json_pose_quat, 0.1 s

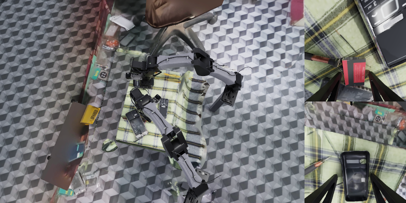R 504 -130 16, 20 10 -98, 40 -91 -1, 79. L 403 42 14, -4 -5 -100, -96 27 3, 65. Camera 249 327 1296, 12 -27 -95, -92 -40 0
{"right": {"position": [0.504, -0.130, 0.016], "rotation": [0.027, -0.972, -0.204, -0.108], "gripper": 0.079}, "left": {"position": [0.403, 0.042, 0.014], "rotation": [0.032, 0.603, -0.797, 0.008], "gripper": 0.065}}

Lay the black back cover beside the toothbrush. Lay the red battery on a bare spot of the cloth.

{"right": {"gripper": 0.075}, "left": {"gripper": 0.061}}
